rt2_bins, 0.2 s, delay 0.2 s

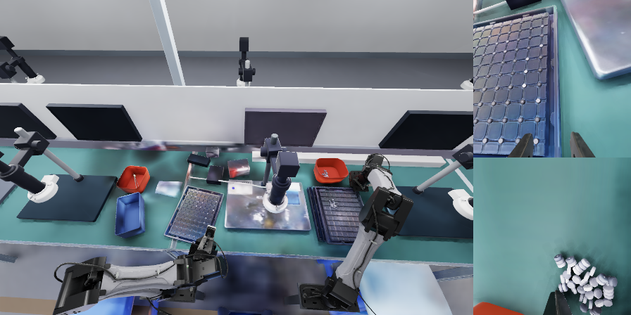R 487 -543 17, 33 -14 -93, -94 1 -33, 0. L 172 170 56, 80 -4 -60, -20 -96 -21, 33. Camera -44 27 890, 62 4 -78, 5 -100 -1

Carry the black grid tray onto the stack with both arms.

0 127 128 140 128 128 129 255 128 128 128 128 128 128 162
